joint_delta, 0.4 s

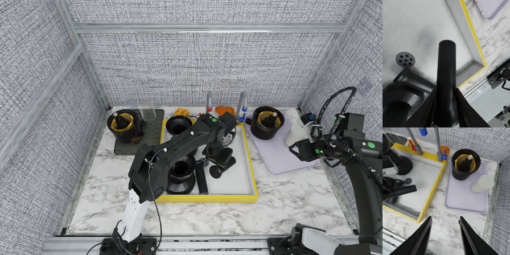R joints -14 64 71 -62 -22 -27, 280 -307 259, 60 23 -77, 34 -94 -1, 50. L joints -46 120 111 -71 13 -12, 279 -44 138, -6 -28 -96, -58 -77 26, 35. Camera -132 76 862, 64 0 -77, 0 -100 0

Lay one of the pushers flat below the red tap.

R500500500500500500501 L495511516529341291465
